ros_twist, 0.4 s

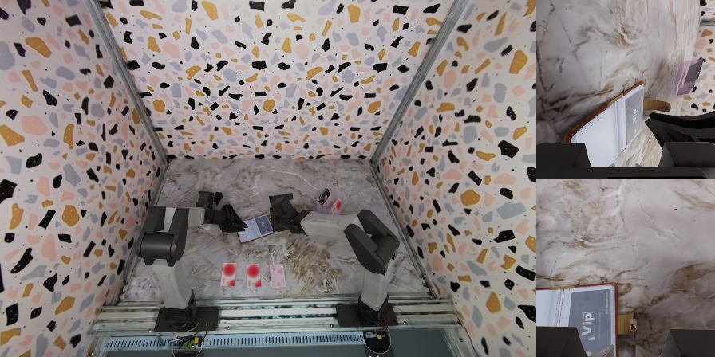R 339 -7 23, 60 28 -75, 28 -95 -14, 23. L 317 129 47, 23 -80 -56, 18 -53 83, 22. Camera -133 61 883, 66 -4 -75, -3 -100 3

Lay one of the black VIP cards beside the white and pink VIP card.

right_twist: {linear: {x: 0.001, y: -0.002, z: 0.001}, angular: {x: 0.00, y: 0.00, z: 0.00}}
right_gripper: {position: 0.024}
left_twist: {linear: {x: 0.000, y: 0.000, z: 0.000}, angular: {x: 0.00, y: 0.00, z: 0.00}}
left_gripper: {position: 0.022}
